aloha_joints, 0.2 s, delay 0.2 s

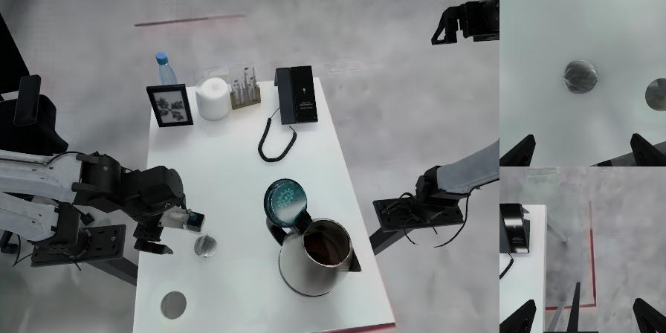R joints -13 76 99 -83 -6 -12, 278 -474 362, 49 0 -87, 0 -100 0, 95. L joints -86 70 36 -38 8 22, -5 186 101, -11 -31 -94, -94 33 0, 95. Camera -242 35 779, 50 -5 -86, -10 -99 0
[-1.498, 1.227, 0.634, -0.664, 0.136, 0.381, 1.00, -0.227, 1.335, 1.719, -1.454, -0.111, -0.201, 1.00]

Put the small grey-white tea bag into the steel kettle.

[-1.533, 1.298, 0.626, -0.564, 0.145, 0.360, 1.00, -0.227, 1.335, 1.719, -1.454, -0.111, -0.201, 1.00]
